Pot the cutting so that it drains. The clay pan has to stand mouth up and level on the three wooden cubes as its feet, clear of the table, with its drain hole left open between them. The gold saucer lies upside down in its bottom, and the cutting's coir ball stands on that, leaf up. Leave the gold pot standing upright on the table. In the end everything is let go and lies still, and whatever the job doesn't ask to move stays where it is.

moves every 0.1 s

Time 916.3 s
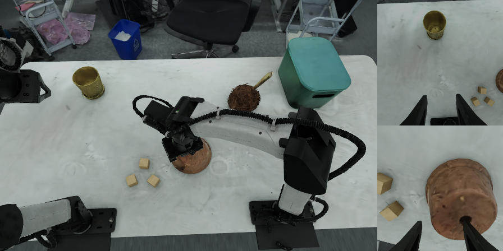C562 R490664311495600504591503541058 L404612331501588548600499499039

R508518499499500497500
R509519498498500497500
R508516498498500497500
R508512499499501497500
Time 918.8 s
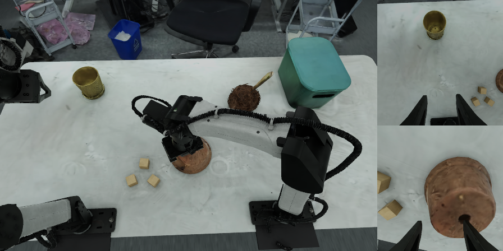C562 R491664311497600502591501542058 L404612331501588548600499499039

R510500497
R509498498
R509498498
R509498498
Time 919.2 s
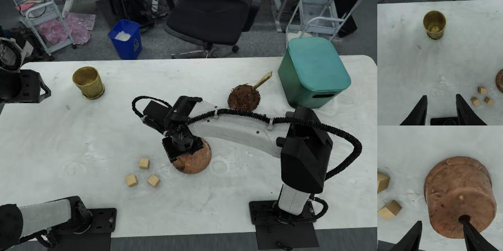C562 R491665311498600502591501542058 L404612331501588548600499499039

R509498498
R507496499
R504494500
R502495500
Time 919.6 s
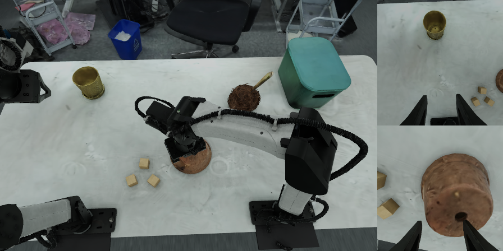C562 R493664311497600502591501541058 L404612331501588548600499499039

R502498500
hold
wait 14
R500504499
R500506499499499500500
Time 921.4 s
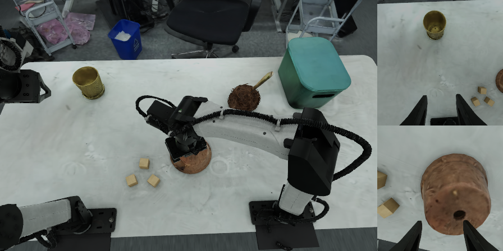C562 R494664310497600503591501541058 L404612331501588548600499499039

R499510500
R497511501
R495511502
R494511502
